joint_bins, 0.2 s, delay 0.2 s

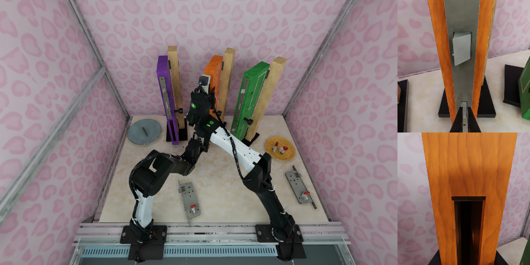R joints 47 134 142 6 69 -13, 506 8 431, 93 -37 8, -37 -93 0, 40. L joints -35 114 54 52 -13 -2, 463 23 141, 92 -37 -15, -38 -93 0, 5. Camera -111 59 883, 63 0 -78, -1 -100 0

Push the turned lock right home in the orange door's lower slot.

128 128 128 128 128 128 0 128 129 130 129 128 128 14
